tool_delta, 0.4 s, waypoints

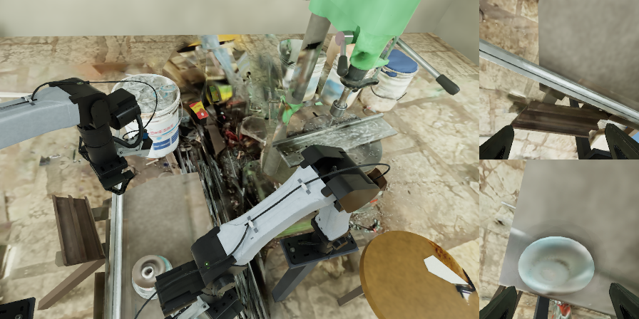R 22 705 176, 2 100 0, -67 2 74, 91. L -242 606 422, 0 100 -1, 66 -1 -75, 92. Camera 739, 10 76 65, 99 -13 0

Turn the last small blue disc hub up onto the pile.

R500495494498502496501 L500500500500500500501
